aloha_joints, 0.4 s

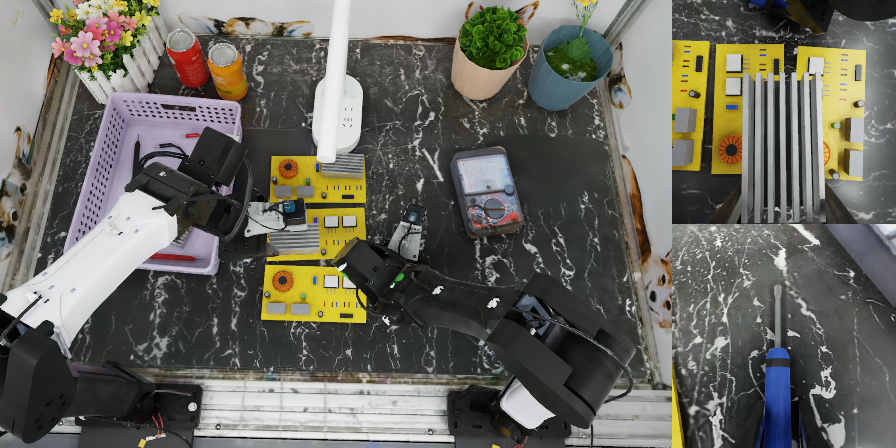R joints 50 99 41 -12 40 61, 282 -133 14, 66 -20 -72, -29 -96 0, 22. L joints -26 88 66 -51 26 56, 256 92 129, 2 -51 -86, -100 -7 1, 44. Camera -2 -3 895, 35 -1 -94, 2 -100 2
[-0.453, 1.544, 1.146, -0.897, 0.458, 0.983, 0.48, 0.868, 1.721, 0.717, -0.215, 0.703, 1.069, 0.24]

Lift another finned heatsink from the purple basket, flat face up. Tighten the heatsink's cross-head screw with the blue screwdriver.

[-0.450, 1.540, 1.144, -0.893, 0.466, 0.989, 0.03, 0.865, 1.719, 0.708, -0.208, 0.697, 1.059, 0.45]
